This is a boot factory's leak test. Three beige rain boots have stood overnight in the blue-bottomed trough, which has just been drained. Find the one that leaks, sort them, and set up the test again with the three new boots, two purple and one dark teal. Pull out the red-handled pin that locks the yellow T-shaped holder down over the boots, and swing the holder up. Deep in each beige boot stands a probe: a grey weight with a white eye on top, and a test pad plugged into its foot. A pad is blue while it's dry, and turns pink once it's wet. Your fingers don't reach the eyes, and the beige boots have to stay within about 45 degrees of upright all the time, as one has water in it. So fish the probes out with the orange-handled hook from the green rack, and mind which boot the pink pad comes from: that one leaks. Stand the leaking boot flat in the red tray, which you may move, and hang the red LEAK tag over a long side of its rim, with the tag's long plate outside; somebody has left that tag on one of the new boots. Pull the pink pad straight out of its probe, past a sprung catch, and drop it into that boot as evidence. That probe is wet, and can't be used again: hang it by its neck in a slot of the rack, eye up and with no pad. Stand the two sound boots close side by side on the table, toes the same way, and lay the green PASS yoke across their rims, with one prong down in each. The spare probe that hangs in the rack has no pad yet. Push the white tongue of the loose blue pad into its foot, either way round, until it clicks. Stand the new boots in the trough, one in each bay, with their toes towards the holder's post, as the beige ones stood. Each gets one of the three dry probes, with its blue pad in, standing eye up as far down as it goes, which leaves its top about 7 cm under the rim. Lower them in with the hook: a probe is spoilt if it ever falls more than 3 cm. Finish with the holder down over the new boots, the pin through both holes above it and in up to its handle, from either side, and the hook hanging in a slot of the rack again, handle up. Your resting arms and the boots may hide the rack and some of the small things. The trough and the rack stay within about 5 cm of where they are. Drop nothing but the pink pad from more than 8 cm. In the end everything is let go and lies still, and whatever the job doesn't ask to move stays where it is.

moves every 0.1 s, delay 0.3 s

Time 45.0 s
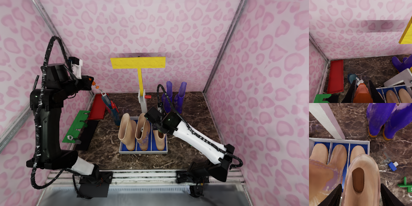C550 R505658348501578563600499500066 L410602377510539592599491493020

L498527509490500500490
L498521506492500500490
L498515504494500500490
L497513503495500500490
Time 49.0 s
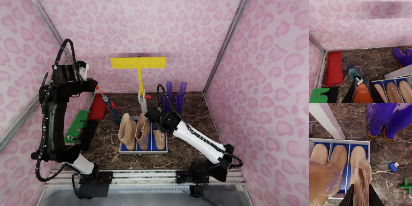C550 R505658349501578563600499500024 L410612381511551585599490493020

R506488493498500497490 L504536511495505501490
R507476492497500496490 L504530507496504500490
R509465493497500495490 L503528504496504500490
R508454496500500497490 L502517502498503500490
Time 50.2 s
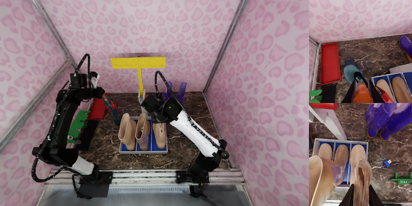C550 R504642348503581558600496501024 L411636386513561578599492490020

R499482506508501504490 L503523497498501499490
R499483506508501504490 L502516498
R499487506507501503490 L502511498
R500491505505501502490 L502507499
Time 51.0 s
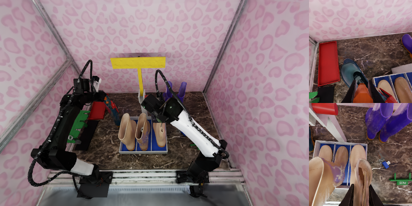C550 R504639348503580560600496501024 L411642387513561578599492490020

R553497500501507500490 L501506498
R562500501500508499490 L501506498
R562502502500508499490 L501505499
R557505508499508499490 L501504499
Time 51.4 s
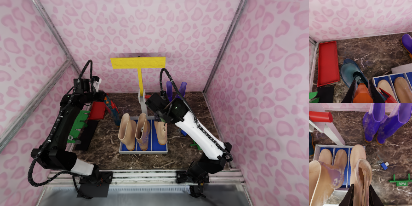C550 R511636349504577563600499496024 L411643386513561578599492489020

R552507514499507501490 L500503499
R548508522500507502490 L499503499
R546508528501506502490 L499503499
R544507534502504503490 L500502500
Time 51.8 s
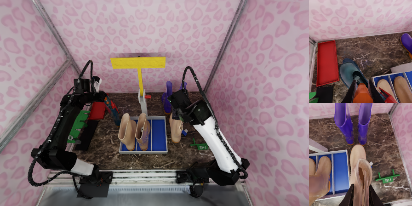C550 R536634350516575564598497480024 L411643386514561578599491489020

R542505540503503503490
R540506546504501503490
R537508553503499503490
R534507560504496503490
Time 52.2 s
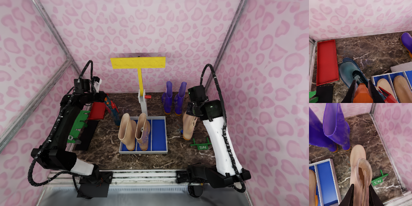C550 R558635355528575560593495463024 L411644386514562577599491489020

R532503563505493503490
R530498565508489503490
R529495566509486503490
R529495566510482503490
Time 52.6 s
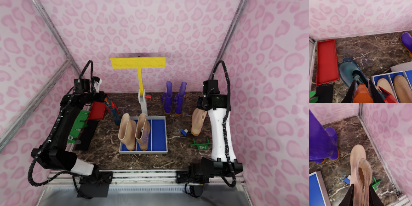C550 R576639367534576555589493455024 L411644386514562577599491489020

R529497566509480503490
R530500560509481503490
R531503555509482503490
R524502543508486503490
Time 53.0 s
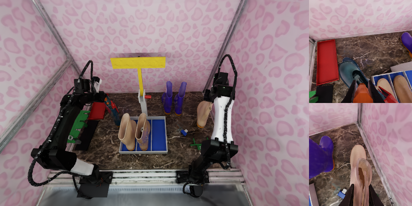C550 R589641383531575558591494460024 L411644386514562577599491489020

R519500534508489503490
R506496524508490503490
R497494518508491504490
R491492515508492504490
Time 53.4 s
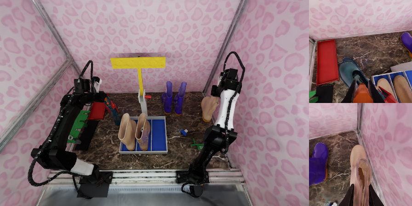C550 R602644396527575561594494467024 L411644386514562577599491489020

R491492515508493505490
R492492514508493504490
R493492514508493504490
R493493514507494504490
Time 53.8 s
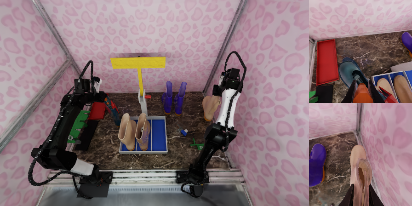C550 R604645397526574562595493469024 L411644386514562577599491489020

R494494511506495504490
R496496508504496503490
R497499505502497502490
R498501502
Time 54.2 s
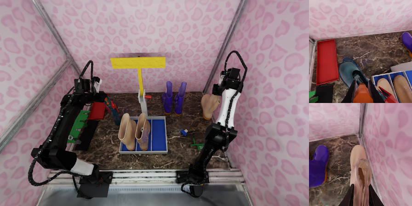C550 R603644399523572565596496472024 L411644386514562577599491489020

R499502501
hold
hold
hold
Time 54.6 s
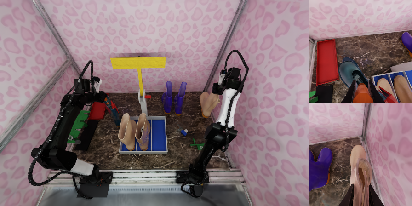C550 R602643401519571568597498474024 L411644386514562577599491489020

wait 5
R500508500496502502490 L502499496
R501515502493503503490 L504499493501499500490
R503518509493503503490 L506499489
R504520513494503502490 L508500486
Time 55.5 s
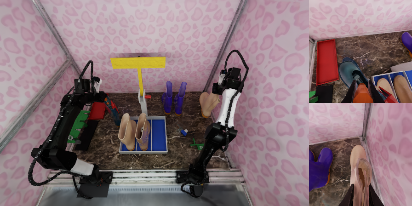C550 R602643401519571568597499475024 L411644386514562577599491489020

R504522511496502501490 L508497484
R502522507499502500490 L507495483
R499524501 L508495484
R497521498500502500490 L509496484
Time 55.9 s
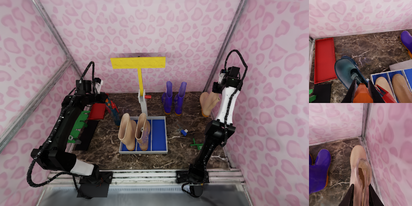C550 R605646406519572566596499473024 L413645384514563576599490489020

R495510492501502499490 L506497488
R493507486499502500490 L502498491
R494507486 L499499494
R495507489497501500490 L499500495
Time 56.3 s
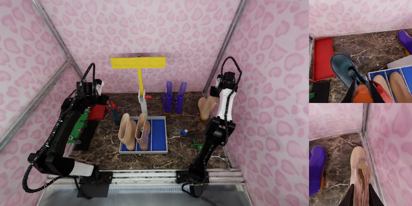C550 R606659408518576563596500473024 L416644380515562577599490489020

R495508489496501501490 L500500494
R495507489496501501490 L500500494
R495507488495501501490 L500499496
R495507488495501501490 L501497498
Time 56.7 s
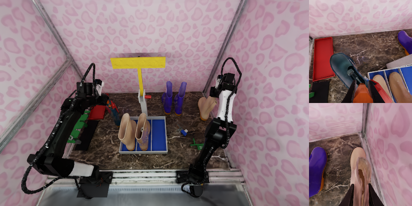C550 R605658408519574565596500473024 L416644380514562577599490489020

R495507488495501501490
R495507488495501501490
R495507489495501501490
R496507491495501502490
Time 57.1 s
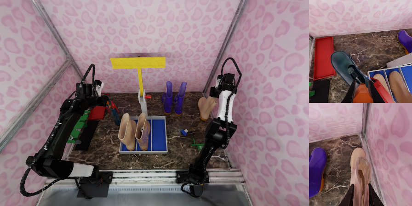C550 R605658408519573566596500473024 L416644378514562577599491490020

R497507492495501502490
R498507493496501502490
R498507494496500502490
R497507494496500502490
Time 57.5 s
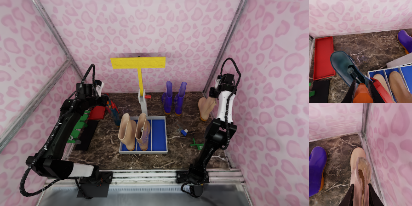C550 R605658407519573565596499473024 L416644378514562577599491490020

R498507495496500502490
R498506496497500502490
R498506497497500501490
R499506497
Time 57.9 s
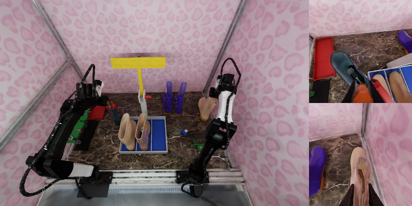C550 R605658406520573565596499472024 L416644379514562577599491490020

R499506497
R498506498
R498506498
R499506498
R499506498
R499506498
R499506498
R499505498498500501540 L499495494494501503490
R499505498498500501540 L499489488488501506490
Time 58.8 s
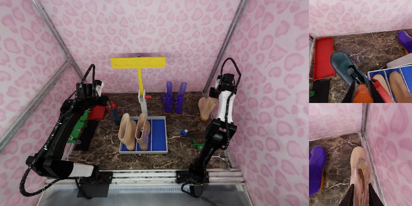C550 R604658406520574565596499472024 L416644379514562577599491490020

R499505499498500501535 L499472494489501506490
R502501504501500499506 L498464500491502506490
R506494513506499498500 L493461503497502504490
R507491517508499497500 L490459503503502502490
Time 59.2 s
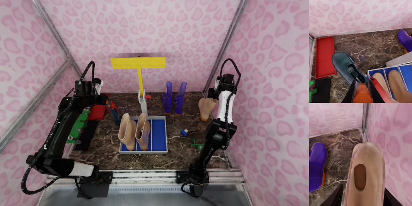C550 R603661403518578560596500472063 L417638378513564576599492490020

R503482507506499498500 L489463493507503502490
R499473496503499500500 L490463486511504503490
R492459490505496500500 L504473470508508507490
R486452487506493501500 L515473456507511510490
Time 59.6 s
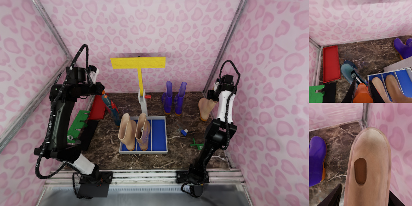C550 R602662401517581557596500472067 L416619381513558580599494489020

R470453480509485504500 L528478444505511511490
R456448472512479505500 L536485439502510511490
R442447463515472506500 L541495441500509509490
R434446458517468506500 L540504445498507507490
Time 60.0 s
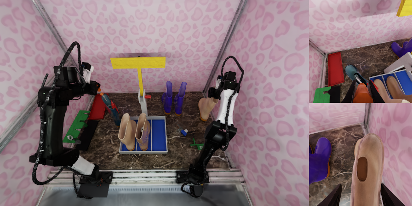C550 R600653398514580559597502474067 L418609373516550585598499482020

R431453456518465506500 L542512448496507504490
R431460458518464507500 L543517450494507502490
R431467459517464507500 L545518452492509500490
R431468460517464507500 L547517453492509499490
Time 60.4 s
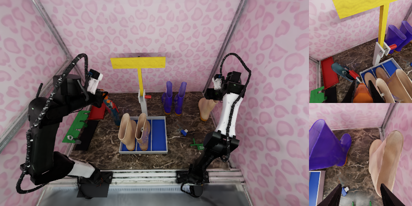C550 R583639385494574567599510498067 L437604352529548583593506463020

R430467459518465506495 L549515453491511498490
R429466458519466506495 L552514454490512498490
R431465457521468506495 L545513464491509500490
R433464456522469507500 L538510472494508500490
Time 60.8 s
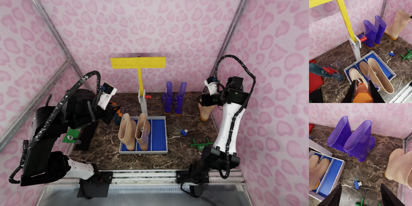C550 R562629370467563570594515530066 L456607333546551573584502445020

R437465456522471508500 L519508486496503501490
R439465456522473509500 L506505496
R451472464519478507500 L501504503499497502490
R461477471516482506500 L500504503500498502490
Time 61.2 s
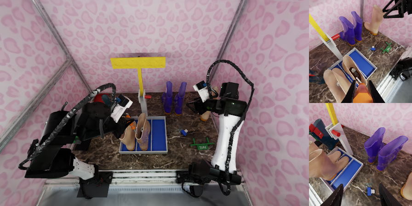C550 R540620355443550565579513559061 L472610319558555560574495433020

R478483486512489504500 L500504503500498503490
R489488498508494503500 L500505503500499503490
R496490505506497502500 L500504502
R497492505506498502500 L500503501
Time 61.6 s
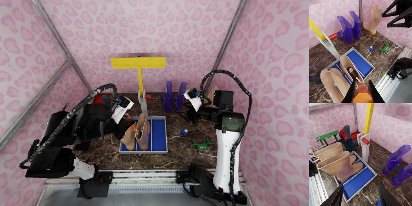C550 R525614340427538557564508577061 L473610318559555560574493433020

R497492505505498502500
R497492504505498502500
R498491502505498502500
R498493501504498501500
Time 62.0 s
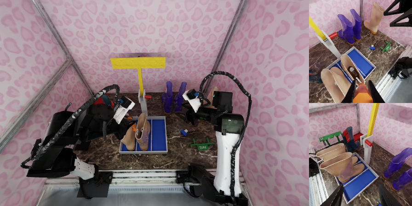C550 R523613339426536556562507578061 L473611319557556560575495434020

R499496501
hold
hold
hold
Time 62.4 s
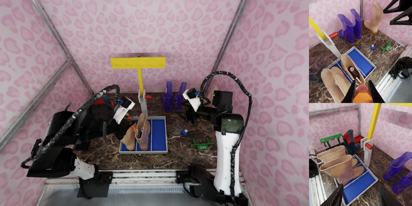C550 R523612340424533556561505579061 L473611319557556560575495434020

hold
L505505505499502501490
L509511510497503502490
L513516516496504502490
L518520519495505502490
L518519517497505499490
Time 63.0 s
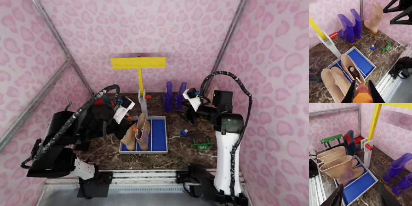C550 R523611340423532556560505580061 L473611319556557560575495434020

L517516515498505496490
L513513511500505493490
L507504509502505489490
L502500506503505486490
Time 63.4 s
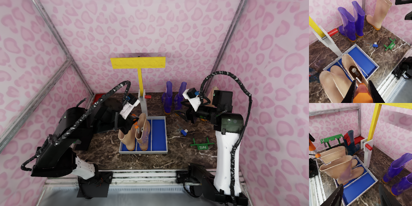C550 R523611340423532556560505580061 L476620327553563557576495435020

L501500505503504485490
L498507504502503488490
L496514504501502492490
L498508502501503494490
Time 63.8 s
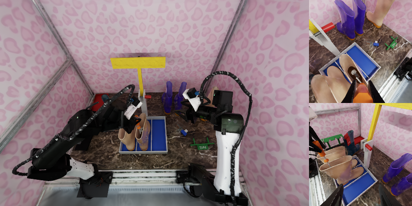C550 R523611340423532556560504580061 L476628331555562556576492435020

L502498500501503494490
L505490498502504494490
L504490497502503494490
L502491497502503495490
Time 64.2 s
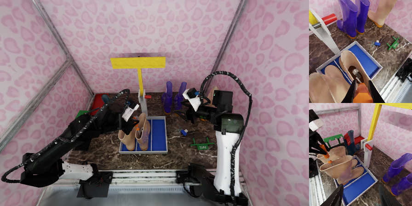C550 R523611340423532556560505580061 L473635332556561556576489436020

L501492497502503496490
L501494498502502497490
L501496499
hold
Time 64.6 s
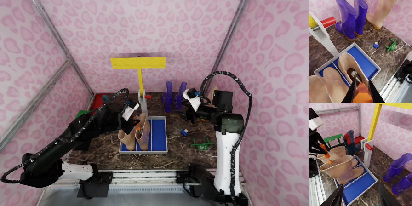C550 R523611340423532556560505580061 L474633332558559556575487435020

hold
L500502500
hold
hold
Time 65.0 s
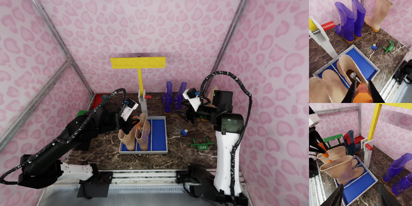C550 R523611340423532556560505580061 L474632332561557556574486434020

hold
hold
L500503499
L501505499500500502490
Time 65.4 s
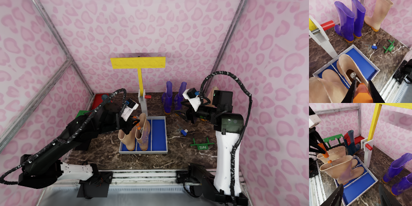C550 R523611340423532556560505580061 L474632332561557556574486434020

L500505499
L500502499
L502507501501500499490
L505512503502500497490
L503521502501500499490
L500523501500500500490
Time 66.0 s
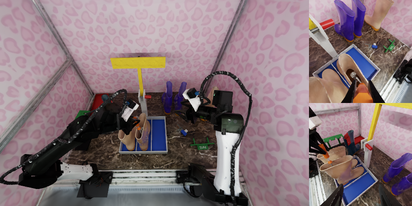C550 R523611340423532556560505580061 L474633332560557555574486434020

L500512501
L501502500
L502494501502500498490
L501494501
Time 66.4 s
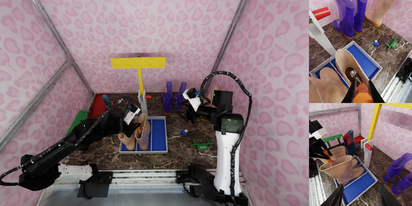C550 R523611340424532556560505580061 L474642332559560555574487434020

L500496500
L500496500
L500497499
L500498500
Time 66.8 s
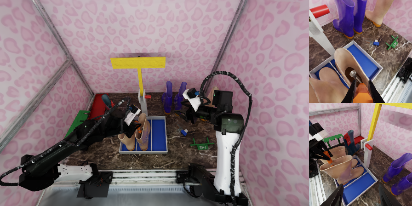C550 R523611340424532556560505580061 L475643332559559555574487434020

hold
hold
hold
L501499504
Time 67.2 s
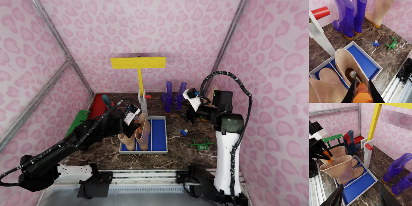C550 R523611340424532556560505580061 L475642332560558555574487434020

L501500508500501500490
L502500512
L503501515
L505502516500502501490
L506501516
L505500517
L504499518500501500490
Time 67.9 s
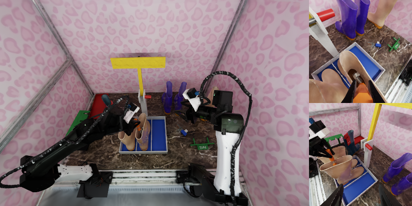C550 R523611340424532556560505580061 L474642336559558556574488434020

L504499512
L505499507
L504499503
L504499502
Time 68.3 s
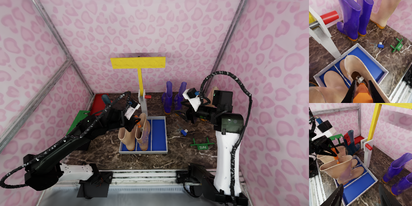C550 R523611340424532556560505580061 L474643341558559556575489434020

L504499503
L504498503
L503499502
L502500501
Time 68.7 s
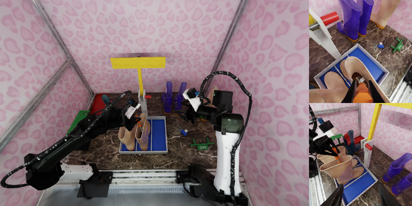C550 R523611340424532556560505580061 L474643341559559556574489434020

hold
hold
L498496499498500502490
L496490497497500503490
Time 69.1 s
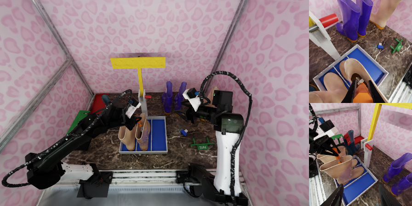C550 R523611340424532556560505580061 L475643342559558555574488434020

L495485496497499503490
L492486495497499504490
L490488493496499507490
L490486493496498509490
L492476491499498510490
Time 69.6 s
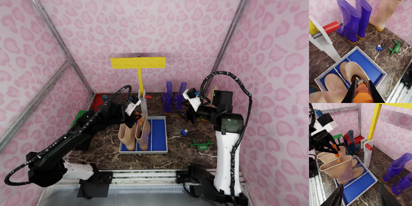C550 R523611340424532556560505580061 L475637342559558555574488433020

L493468490501498511490
L495457488506498505490
L494450488510498499490
L487450485513497493490
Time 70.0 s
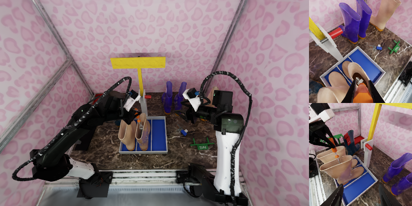C550 R523611340424532556560505580061 L475628342557561555574490434020

L484448484515497488490
L480450483516497487490
L476443482518497484490
L475441481518498483490
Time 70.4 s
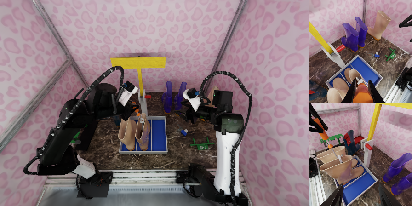C550 R523611340424532556560505580061 L475610338560551561574493433020

L477443482517498484490
L484455486513498487490
L490464490510499490490
L493475495507499493490
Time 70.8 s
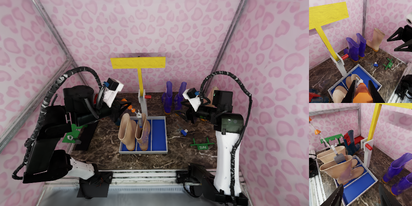C550 R523611340424532556560505580061 L469595332566532568573493432020

L494483498505498495490
L497488499504499496490
L497491499503499497490
L498491498503499497490
